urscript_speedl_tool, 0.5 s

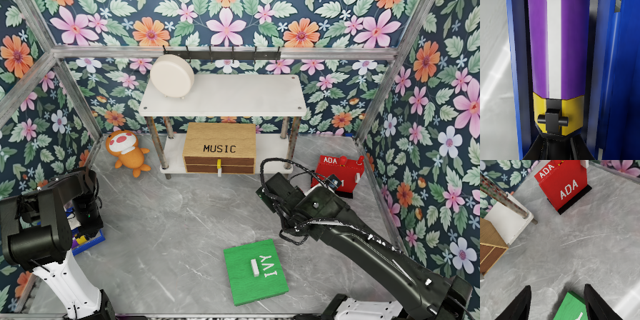R 169 637 380, 27 73 63, 66 33 -67, 54. L -486 856 407, -21 97 -14, -56 0 83, 21. Camera 883, 1 76 65, 100 -1 0

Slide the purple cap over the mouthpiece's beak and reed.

speedl(in_tool([0.000, 0.000, 0.000, 0.00, 0.00, 0.00]), a=5) # right
rq_move(108) # right
speedl(in_tool([0.000, 0.000, 0.000, 0.00, 0.00, 0.00]), a=5) # left
rq_move(223) # left
